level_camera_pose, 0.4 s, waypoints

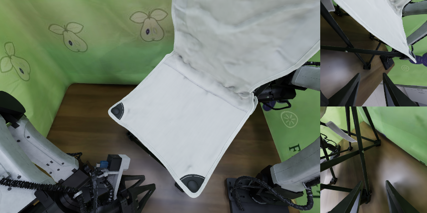R 255 507 325, -83 53 19, 45 42 79, 49. L -57 449 20, 77 44 46, 63 -63 -46, 49. Camera 620, -3 86 50, 100 4 0
R564627331417553519545542579049 L486612255577544546563437454049

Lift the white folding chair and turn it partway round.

R553633326403526503517553583048 L492634266567523571560426468048
